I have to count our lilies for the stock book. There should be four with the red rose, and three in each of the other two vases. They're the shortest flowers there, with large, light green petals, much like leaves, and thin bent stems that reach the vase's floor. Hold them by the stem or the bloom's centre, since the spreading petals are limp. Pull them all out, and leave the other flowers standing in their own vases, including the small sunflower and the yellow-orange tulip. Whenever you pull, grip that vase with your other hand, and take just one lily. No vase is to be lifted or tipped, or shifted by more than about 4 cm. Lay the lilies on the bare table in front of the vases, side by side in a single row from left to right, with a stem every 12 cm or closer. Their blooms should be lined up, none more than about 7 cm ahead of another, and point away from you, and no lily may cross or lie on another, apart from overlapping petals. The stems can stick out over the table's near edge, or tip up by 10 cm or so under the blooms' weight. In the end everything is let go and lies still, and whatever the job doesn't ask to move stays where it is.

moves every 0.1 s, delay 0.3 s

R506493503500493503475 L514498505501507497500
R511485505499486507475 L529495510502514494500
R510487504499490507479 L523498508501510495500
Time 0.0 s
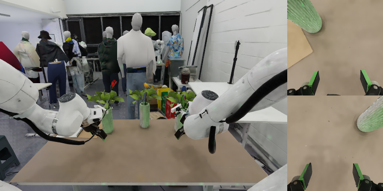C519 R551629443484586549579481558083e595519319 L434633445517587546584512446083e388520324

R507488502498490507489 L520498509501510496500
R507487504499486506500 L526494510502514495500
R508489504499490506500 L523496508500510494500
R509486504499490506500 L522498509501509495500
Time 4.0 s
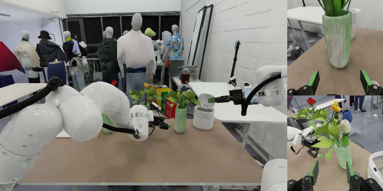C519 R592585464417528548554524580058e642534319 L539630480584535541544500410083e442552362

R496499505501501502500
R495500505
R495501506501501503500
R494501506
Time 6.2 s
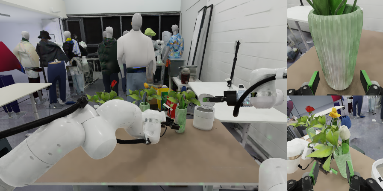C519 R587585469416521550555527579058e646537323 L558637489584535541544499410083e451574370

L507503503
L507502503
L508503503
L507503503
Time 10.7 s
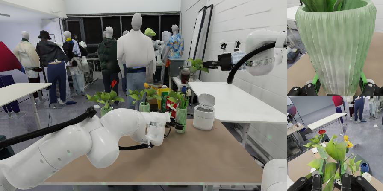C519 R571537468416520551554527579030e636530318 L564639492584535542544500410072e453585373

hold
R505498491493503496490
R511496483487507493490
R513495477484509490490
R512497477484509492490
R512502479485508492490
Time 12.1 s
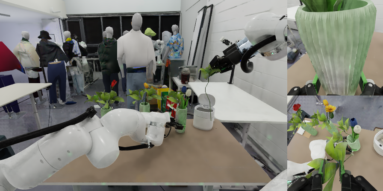C519 R581543449442566548581542540030e617525301 L564639492584535542544500410072e453585373

R511525483485508492490
R511525484485508492490
R511525484486508492490
R511527485487508492490
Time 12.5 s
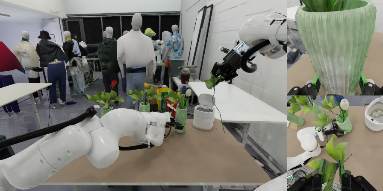C519 R585554442456582537590539520030e612524299 L564639492584535542544500410072e453585373

R511529485487508492490
R508521490491505495490
R506520492492504495490
R509526490491505495490
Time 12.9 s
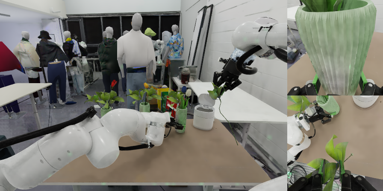C519 R590566435469592522595532501030e608523301 L564639492584535542544500410072e453585373

R509528491491505494490
R508527493492505495490
R508528491491506495490
R509532490490506494490
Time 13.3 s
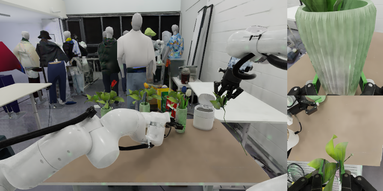C519 R593577430477597510597524490030e605522304 L564639492584535542544500410072e453585373

R509532492490505494490
R508531492490505494490
R509531492491505495490
R509531492491505495490
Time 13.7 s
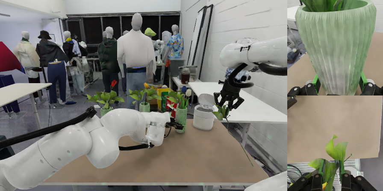C519 R596590426485599498597515478030e603520308 L564639492584535542544500410072e453585373

R509531491491505495490
R508531492491505494490
R506532494491505494490
R506532495492504495490
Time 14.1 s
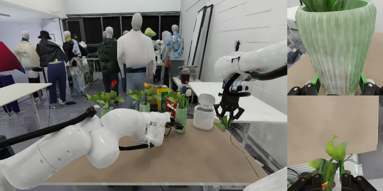C519 R599604422491598484595504469030e601519315 L564639492584535542544500410072e453585373

R506531496493504496490
R505531497494504496490
R504532498494503496490
R503531499495502496490
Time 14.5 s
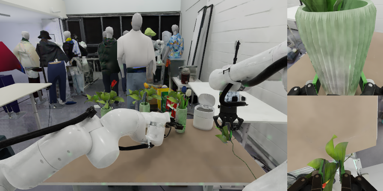C519 R602618419496595470592492462030e599519324 L564639492584535542544500410072e453585373

R502526501497502498490
R501518501
R501514501500500499490
R500513501
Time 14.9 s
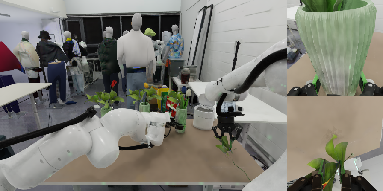C519 R603632417499592462590484459030e597519334 L564639492584535542544500410072e453585373

R500511502
R501508502500500500490
R501504501
R500504501
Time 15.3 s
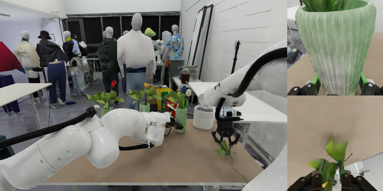C519 R603638417499592461590483459030e596520337 L564639492584535542544500410072e453585373

R500505502
R500507501
R500506501
R500503501500500500518
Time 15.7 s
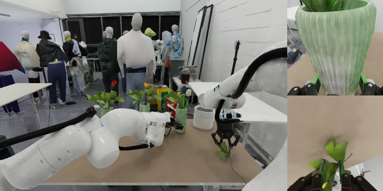C519 R603640417499592461589483458030e596520339 L564639492584535542544500410072e453585373

R500501502500500500518
R500500502501500500518
R500499502501500500511
hold
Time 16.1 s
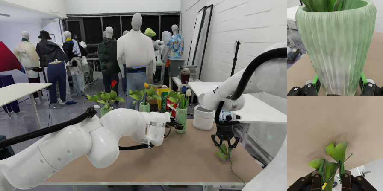C519 R603643417499592460589483458034e596520340 L564639492584535542544500410072e453585373

hold
hold
R500479504
R499459508501501499500
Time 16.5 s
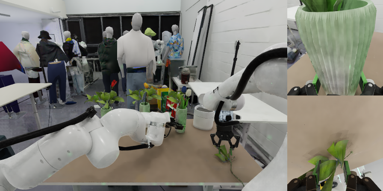C519 R603643418499592461589483458048e596520340 L564639492584535542544500410072e453585373

R495452510503503497511
R491463509505505496511
R487477508507508494508
R487477509509510493500
R484480509511511492500
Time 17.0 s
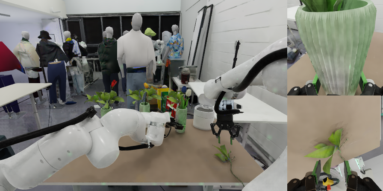C519 R602628421499594465587483454055e597519334 L564639492584535542544500410072e453585373

R482485507512512492500
R481487507513512492500
R482486508513512492500
R483485508512512492500
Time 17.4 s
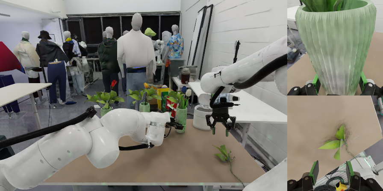C519 R596618425504597478577483439059e597519325 L564639492584535542544500410072e453585373

R482486508512512492500
R482485509512512492500
R483484508512512491500
R483485508512512491500
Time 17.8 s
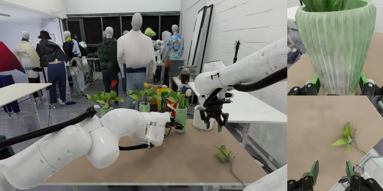C519 R588612429513599494562488423059e596519317 L564639492584535542544500410072e453585373

R483485509512512492500
R483484509513510492500
R484484510513507492500
R482486509513502492500
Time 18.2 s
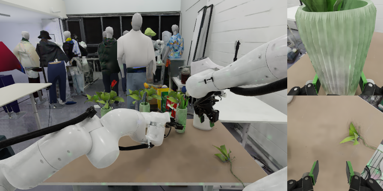C519 R580605432525596509546496411059e594519313 L564639492584535542544500410072e453585373

R483488509512499492500
R484489509513495493500
R483490509513491493500
R483490509513489492500
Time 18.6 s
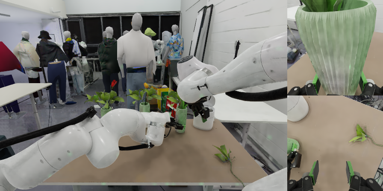C519 R572599436536590524539508408059e592519310 L564639492584535542544500410072e453585373

R483490508512488492500
R482490510513487492500
R484490509513487493500
R483491509513488492500
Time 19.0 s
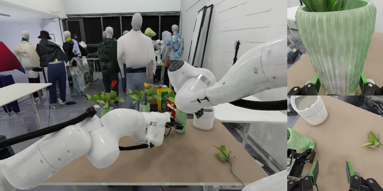C519 R564594440541579545553519417059e590520305 L564639492584535542544500410072e453585373

R482490509512488492500
R481490510513488492500
R482490509513487493500
R483490510513487493500
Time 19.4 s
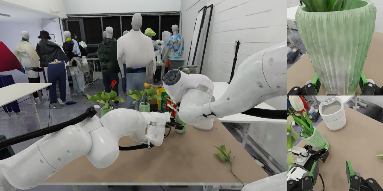C519 R556590444539565566570526434059e589522300 L564639492584535542544500410072e453585373

R483490511513488493500
R485492515514489493500
R487494518513490493500
R493498513508494496500
